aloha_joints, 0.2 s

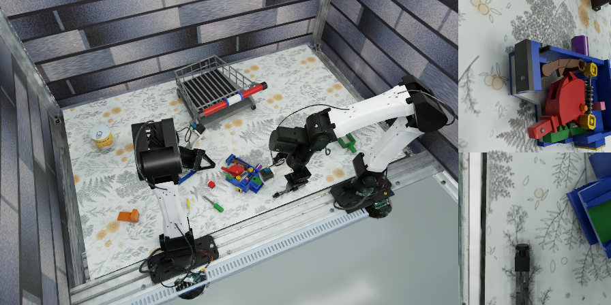R joints 68 77 47 -45 -4 -25, 88 -53 71, 2 28 -96, 100 6 4, 65. L joints -10 104 55 -47 54 44, 243 125 51, -21 -78 -59, -68 -32 66, 0. Camera -344 303 955, 55 -22 -81, -38 -92 0
[-0.176, 1.814, 0.960, -0.828, 0.943, 0.761, 0.00, 1.191, 1.336, 0.828, -0.794, -0.072, -0.440, 0.69]

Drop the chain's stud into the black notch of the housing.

[-0.176, 1.814, 0.960, -0.828, 0.943, 0.761, 0.00, 1.187, 1.344, 0.824, -0.815, -0.102, -0.448, 0.70]
